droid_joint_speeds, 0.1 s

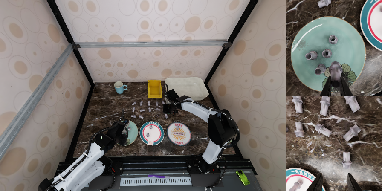R joints 29 104 75 -41 -3 23, 362 -108 86, 28 21 -94, 10 -98 -18, 38. L joints -33 46 31 -45 -5 -3, 182 203 97, 46 -20 -86, -46 -89 -5, 14. Camera -107 76 877, 62 -1 -78, -2 -100 0

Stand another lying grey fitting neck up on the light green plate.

[0.07, 0.06, -0.14, 0.05, 0.08, -0.05, 0.59, 0.07, 0.42, 0.18, -0.05, -0.05, -0.09, 0.92]
